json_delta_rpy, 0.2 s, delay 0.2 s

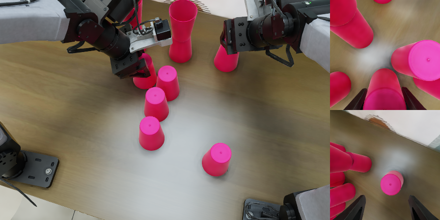R 353 -133 130, 43 35 -83, 42 -89 -16, 68. L 280 70 68, 19 -45 -87, -91 -42 2, 49. Camera -96 -68 705, 39 9 -92, 21 -98 -1

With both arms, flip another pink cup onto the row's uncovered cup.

{"right": {"position": {"x": -9.2, "y": -1.3, "z": 14.8}, "rotation": {"roll": 7.2, "pitch": 2.1, "yaw": -1.5}, "grip": 1.00}, "left": {"position": {"x": -1.8, "y": 4.0, "z": 20.2}, "rotation": {"roll": -0.2, "pitch": 0.1, "yaw": 0.1}, "grip": 0.52}}
